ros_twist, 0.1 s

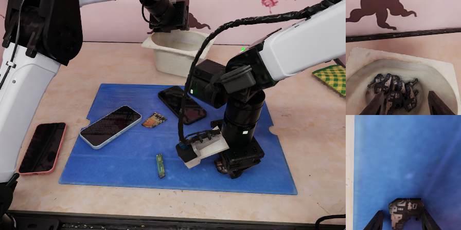R 163 -112 16, 1 -2 -100, 96 27 0, 47. L 576 11 138, 65 -33 -69, -25 -94 22, 54. Camera -154 -1 445, 74 3 -68, 4 -100 0

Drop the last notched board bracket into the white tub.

right_twist: {linear: {x: 0.005, y: -0.002, z: 0.003}, angular: {x: 0.00, y: 0.00, z: 0.00}}
right_gripper: {position: 0.033}
left_twist: {linear: {x: -0.001, y: 0.000, z: 0.004}, angular: {x: 0.00, y: 0.00, z: 0.00}}
left_gripper: {position: 0.055}
